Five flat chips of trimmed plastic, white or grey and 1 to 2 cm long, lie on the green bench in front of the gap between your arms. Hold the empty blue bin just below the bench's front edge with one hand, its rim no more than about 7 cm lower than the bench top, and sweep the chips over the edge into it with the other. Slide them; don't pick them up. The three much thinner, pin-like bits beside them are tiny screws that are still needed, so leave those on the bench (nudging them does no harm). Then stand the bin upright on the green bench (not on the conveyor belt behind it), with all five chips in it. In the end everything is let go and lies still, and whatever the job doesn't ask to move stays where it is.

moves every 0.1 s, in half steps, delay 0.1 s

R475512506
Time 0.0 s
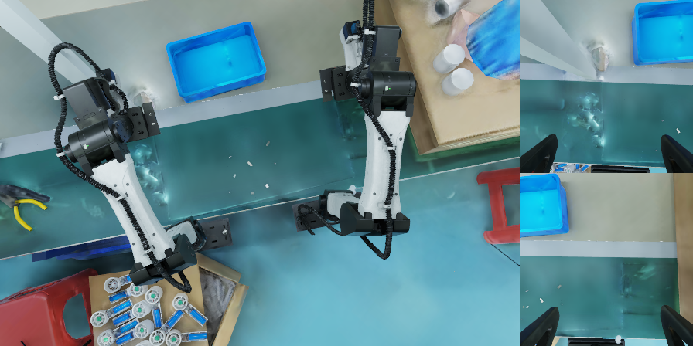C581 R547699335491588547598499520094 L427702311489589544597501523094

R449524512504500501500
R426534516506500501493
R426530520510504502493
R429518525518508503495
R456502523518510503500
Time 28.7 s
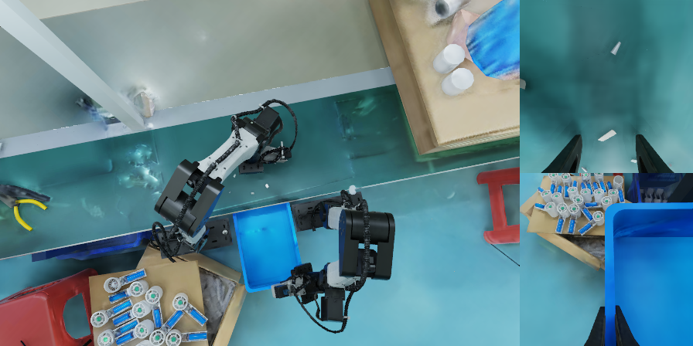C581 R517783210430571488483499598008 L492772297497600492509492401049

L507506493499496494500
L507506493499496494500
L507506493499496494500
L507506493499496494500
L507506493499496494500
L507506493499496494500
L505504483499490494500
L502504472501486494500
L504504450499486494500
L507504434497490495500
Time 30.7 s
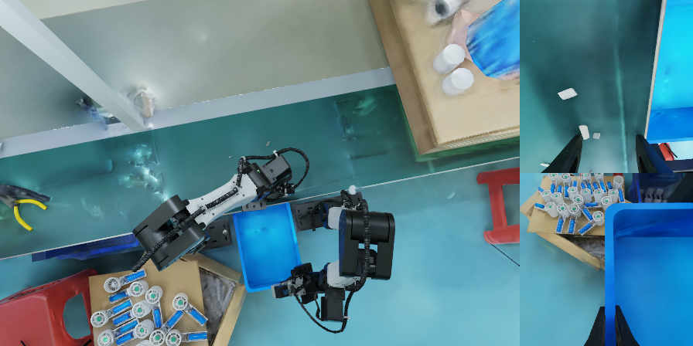C581 R517783210430571488482499598008 L494772272496600496510496401049

L512502423491488492500
L510502425491488492500
L510502425491486492500
L510502423491488492500
L509470443491488494500
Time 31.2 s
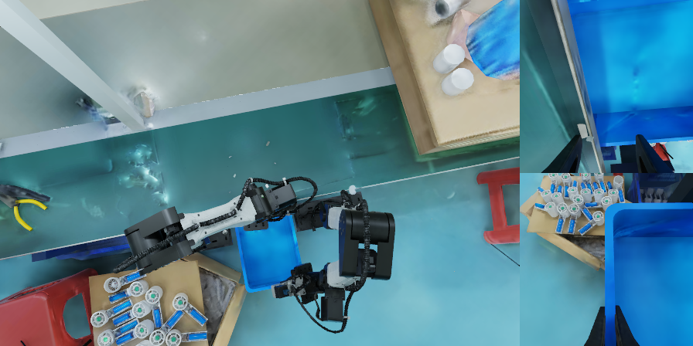C581 R517783210430571488482499598008 L496772259496600497509497400049

L508438465491486494500
L510434514493488495500
L522442550495494491500
L517464570495498493500
L514482575494506497500
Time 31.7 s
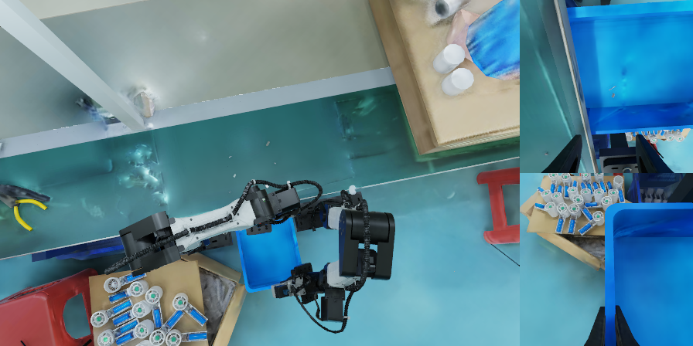C581 R517783210430571488482499598008 L498765259498600495515495401049

L518488576494512497500
L523488583497514493500
L521488558499512492500
L521488560499514492500
L523488569499514492500
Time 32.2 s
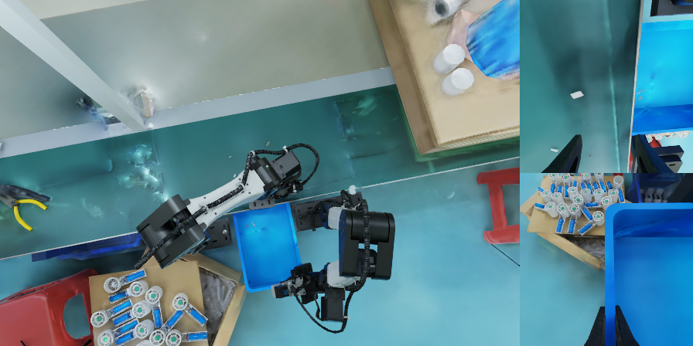C581 R517783210430571488482499598008 L499765273496600492513493401049

L528488590499512492500
L520488566501508492500
L518490564501510494500
L517490570501510494500
L522490591501508496500
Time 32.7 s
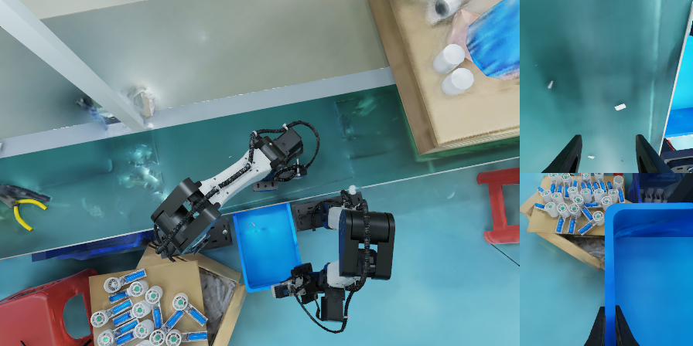C581 R517783210430571488482499598008 L502765286497600492507492401049

L513490569501506496500
L512490565501508496500
L510490566500510498500
L512492587500508498500
L508492566500506498500
